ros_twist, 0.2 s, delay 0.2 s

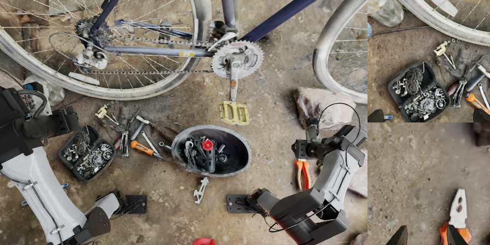R 207 -435 105, 29 1 -96, -3 -100 -2, 43. L 253 385 306, 47 14 -87, 28 -96 0, 92. Camera 50 19 910, 31 -1 -95, -1 -100 1

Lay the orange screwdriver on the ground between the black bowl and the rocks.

right_twist: {linear: {x: 0.010, y: 0.092, z: 0.043}, angular: {x: 0.02, y: 0.03, z: 0.22}}
right_gripper: {position: 0.044}
left_twist: {linear: {x: -0.008, y: 0.020, z: 0.000}, angular: {x: 0.00, y: 0.00, z: 0.08}}
left_gripper: {position: 0.092}
